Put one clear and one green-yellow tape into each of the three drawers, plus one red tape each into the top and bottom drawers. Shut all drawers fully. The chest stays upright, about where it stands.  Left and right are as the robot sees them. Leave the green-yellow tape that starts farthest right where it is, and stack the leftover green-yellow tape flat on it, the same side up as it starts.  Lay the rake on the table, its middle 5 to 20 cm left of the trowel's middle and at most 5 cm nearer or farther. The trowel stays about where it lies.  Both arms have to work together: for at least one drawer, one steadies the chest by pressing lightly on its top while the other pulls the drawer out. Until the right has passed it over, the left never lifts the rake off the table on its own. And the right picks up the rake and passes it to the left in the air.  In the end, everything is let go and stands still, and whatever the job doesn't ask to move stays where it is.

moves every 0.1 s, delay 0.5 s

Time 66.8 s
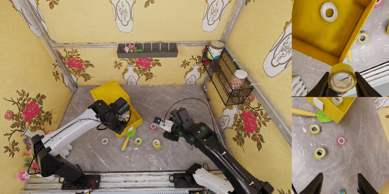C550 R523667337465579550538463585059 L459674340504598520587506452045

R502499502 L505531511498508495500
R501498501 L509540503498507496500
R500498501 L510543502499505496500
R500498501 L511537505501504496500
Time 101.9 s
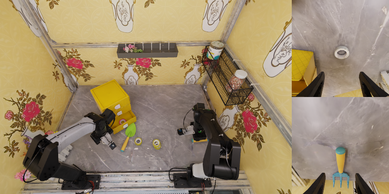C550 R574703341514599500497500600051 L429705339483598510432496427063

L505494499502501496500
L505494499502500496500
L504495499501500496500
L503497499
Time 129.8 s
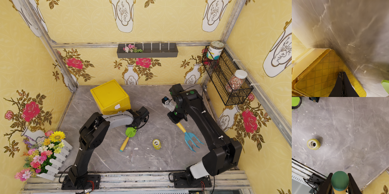C550 R537670350494599516579494562024 L461715382458571557492559420000

L499487505504499498500
L499487505504499498500
L499487504504499498500
L499487504504499498500
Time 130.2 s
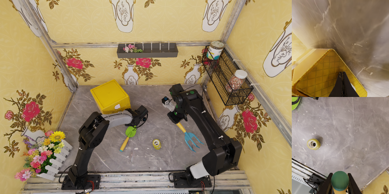C550 R537670350494599516579494562024 L460715384458571557491559420000

L505488497503499498500
L508491490
L510496484
L508499485
L509500483
L508500483
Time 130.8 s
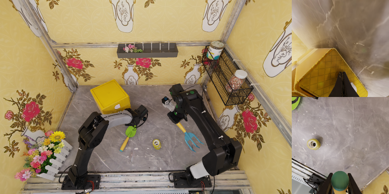C550 R537670350494599516579494562024 L461714384459571558491560420000

L507500484
L507500483
L507500484
L507500484
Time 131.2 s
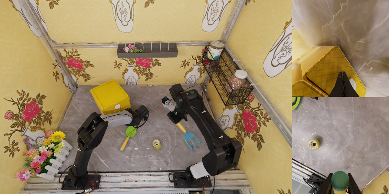C550 R537670350494599516579494562024 L462712383460570559493562422000

L506499485
L505499487
L503499490
L503499491
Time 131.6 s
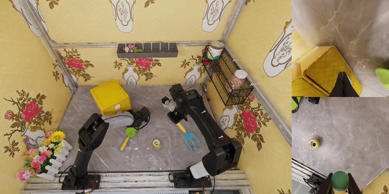C550 R537670350494599516579494562024 L464712380460570559494562422000

L502499492
L502499492
L503499493
L503499494
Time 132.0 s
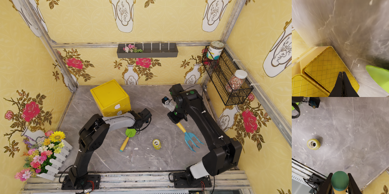C550 R537670350494599516579494562024 L465712378460570559494562422000

L501499496
hold
hold
hold
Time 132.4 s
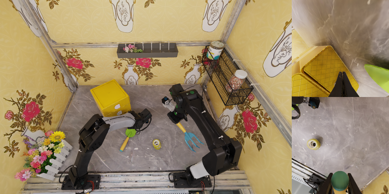C550 R537670350494598516579494562024 L465712377459570559494562422000

hold
hold
hold
hold
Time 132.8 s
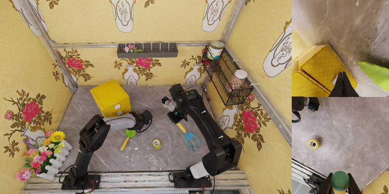C550 R537670350494598516579494562024 L466712376458570558492561421000

L504493492502499492500
L507486482503498484500
L507483473503497478500
L509485469502497474500
L510493468501496472540
L509499467500496472540
R489506498498508502490 L509501467500496472536
R478512497496515503490 L509500467500496471512
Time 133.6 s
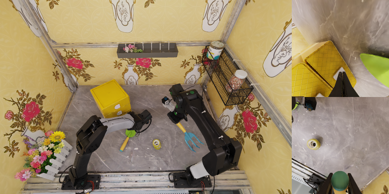C550 R537670350494598516579494562024 L466710374461570560496564423000

R469519496494522504490 L510499467500495470506
R467524495492526504490 L510498467499495470500
R468528494491530503490 L511498467498496470500
R469528493491531503490 L510498466498496470500
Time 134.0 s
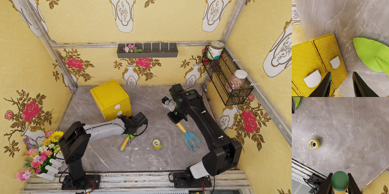C550 R537670350494598516579494561024 L466701363478574563517567427042

R468528493491532503490 L510498466497496470500
R469528492491532503490 L510498466497496470500
R468528492491532502490 L510497466496496470500
R468528491490531502490 L510497466496496471500
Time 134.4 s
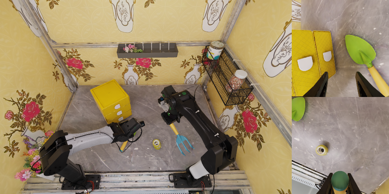C550 R528673349493599514588499548024 L466697353495576565538562431050

R468528490490531502490 L510496466495497471500
R468526490490532502490 L509497466494497471500
R467525490491532502490 L508497466493497472500
R466524490491531502490 L508496466493497472500
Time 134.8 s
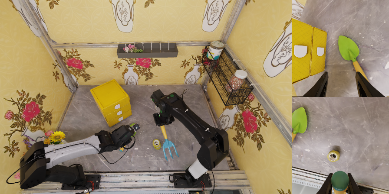C550 R518679348494599510597504524024 L466693342513574566556549434050

R465523491491531502490 L507496466493497472500
R465520493492531501490 L506496467492497473500
R476514495493523501490 L505499479494497481500
R478513494493522501490 L504502492496496489500
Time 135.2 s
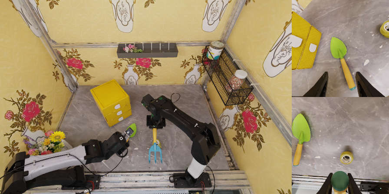C550 R508686345494600504600506497024 L466689331531568566570531436050

R481512493493520500490 L504507500497497496500
R480513492493519500490 L503509501
R484511492494514500490 L504509500
R488510493494513500490 L504509500
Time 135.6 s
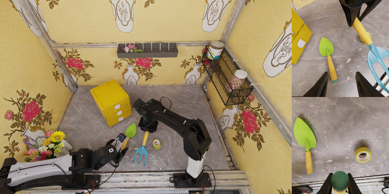C550 R497693343494600499595506471024 L467685320549560563576507435050

R489508494494511499490 L503508500
R488509494494510499490 L503505500
R489510492494509499490 L502502500
R491510491494509499490 L502499499
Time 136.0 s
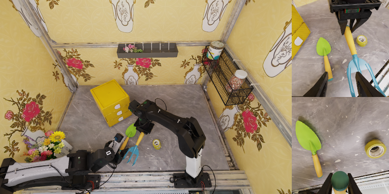C550 R492695342492600496589505454024 L467684319551558564578500438050

R491509492494509499490
R490509493495508499490
R493508494495506499490
R496507494496504499490
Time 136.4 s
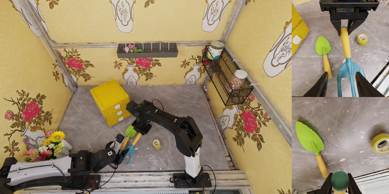C550 R488696342491599494584505446024 L468686319550559563578500438050

R498506495496503499490
R498505495497502499490
R498505495497501499490
R499505495497501499490
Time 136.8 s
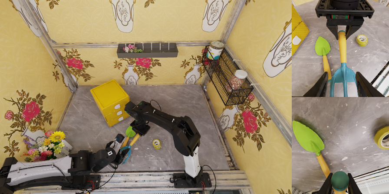C550 R486697341491599493580503440024 L468686319551558564578500438050

R499505496497501499490
R500504497
R500502498
hold
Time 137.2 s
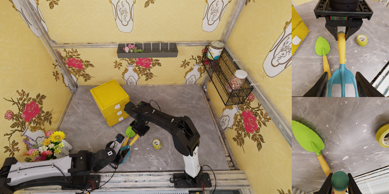C550 R486698340490599492579503439024 L468686319551558563578500438050

hold
hold
R502500499
hold
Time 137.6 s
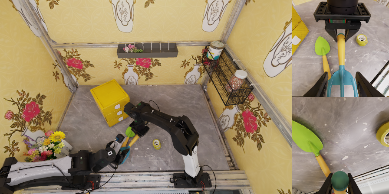C550 R485699340491599490578501438024 L468686319551558563578500437050

hold
L506508507
L510516512
L512517513
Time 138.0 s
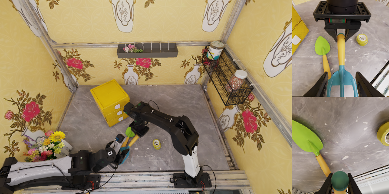C550 R485699339491599490578501437024 L468686319551559563578500437050

L511517513
L512511512502501497500
L512505512503501495500
L510505511503501496500
L507502508502500497500
L506501507502500497500
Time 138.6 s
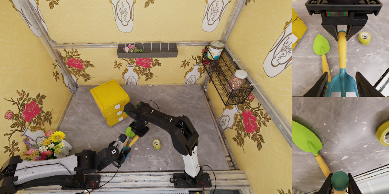C550 R485699339491599489578500437024 L470691321549561562578501438050

L505502507502500497500
L505504508
L504506508
L504505507
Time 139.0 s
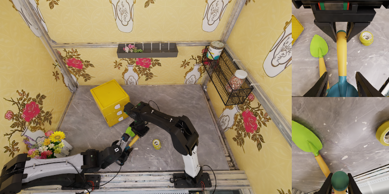C550 R485699339491599489578500437024 L473695324549561562578501437050

L502502505
L501500504
L500500504
L499501504
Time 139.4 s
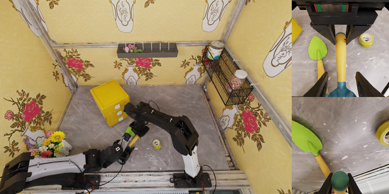C550 R485699339491599489578500437024 L474696325550560562578500437050

L499502503
L499502502
L500501501500500500481
L500500501500500500481
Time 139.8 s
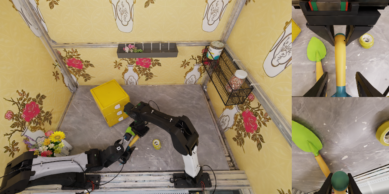C550 R485699339491599489578500437024 L475697326551559562578500437050

L500500501500500500466
L500500501500500500476
L499501500500500501489
L499502500500500501491
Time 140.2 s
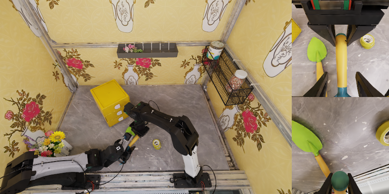C550 R485699339491599489578500437024 L475697326551559563578500437046

L499501500500500501492
L499501500500500501492
hold
hold
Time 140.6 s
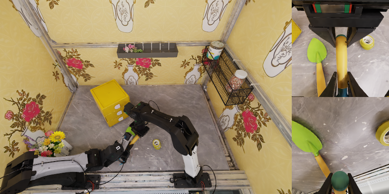C550 R485699339491599489578500437024 L475697327551558563578500437018

R500500500500500500527
R500499500500500500527
R500499500500500500518
hold
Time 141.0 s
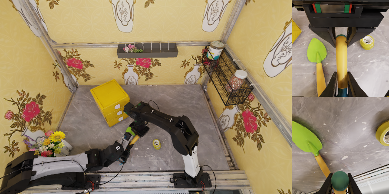C550 R485699339491599489578500437024 L475697327551558563578500437018

R501493500
R501488501 L501498500
R501479502 L501498500
R500471504 L501498500
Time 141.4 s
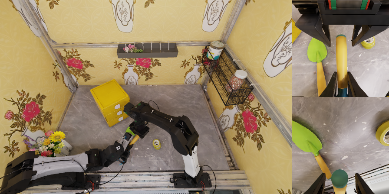C550 R485699339491599489578500437050 L475698327551559563578501437018

R501462504 L489501506500501499490
R504456503 L477503512500502499490
R517461508504497500500 L467504515500504499490
R531471512507495499500 L468502513501507499490
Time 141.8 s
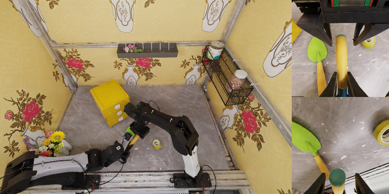C550 R486698339492599488578499437050 L475698327551559563578501437018

R541485515508494498500 L472502510501510499490
R544488518510493498500 L473505508501512500490
R541492520510493498500 L474508507500513501490
R538495522510492498500 L475508506500514501490
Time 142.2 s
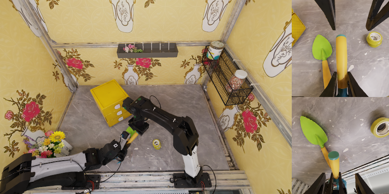C550 R484687340489599491578503438050 L469700330549560564579501439018

R536497524511492498500 L476507505501515501490
R535497525511492498500 L477507504501516500490
R535497526512492498500 L479508504501517499490
R535496526512492498500 L480509505501518499490
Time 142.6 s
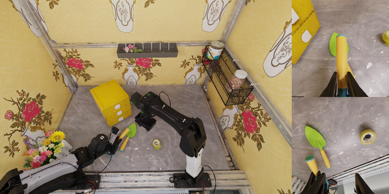C550 R494682343489599494580505440050 L457700336549558565580500440018

R536497526512491498500 L484514505502518498490
R536496526512491498500 L488516507503518498490
R524496521510493498500 L501512507506516497490
R512495515508494499500 L511508508509514497490
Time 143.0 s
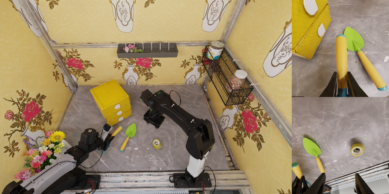C550 R507682349492600500583507444050 L442703342549560563578501437018

R503496511506496499500 L515504509510511496490
R501496508505497500500 L514506507509508496490
R501496507505498500500 L513504506508506497490
R501496507505498500500 L511503505506505497490
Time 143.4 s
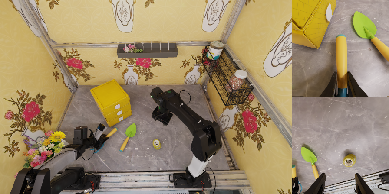C550 R518682354493600505585509449050 L432712344552565555574497433018

R501497506504499500500 L509502502504504498490
R501498504 L507501500502503498490
R501499503 L506500497501503498490
L505500496
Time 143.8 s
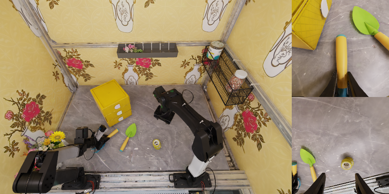C550 R521682356494599508587509452050 L433718346557562553569498428018

L505500496
L505500496
L505500497500502498522
L505500497500502499522
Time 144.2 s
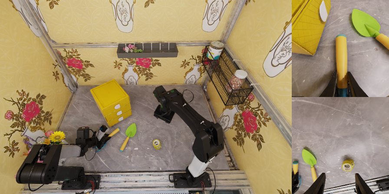C550 R521681357493599511588511454050 L434718348559560555568501426018

L503500498499501499517
hold
L499494499
L498488498
